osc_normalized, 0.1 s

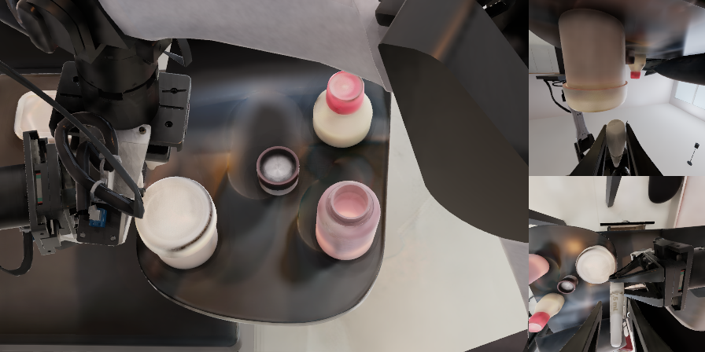R 298 58 775, 0 17 -99, 38 91 16, 33. L 299 69 727, -11 -98 -18, 99 -11 -1, 22. Camera -5 9 1328, 40 -9 -91, -32 -95 -5

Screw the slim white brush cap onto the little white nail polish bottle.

[0.002, 0.001, 0.002, 0.000, 0.000, 0.000, 0.38, 0.000, 0.000, 0.000, 0.000, 0.000, 0.000, 1.00]
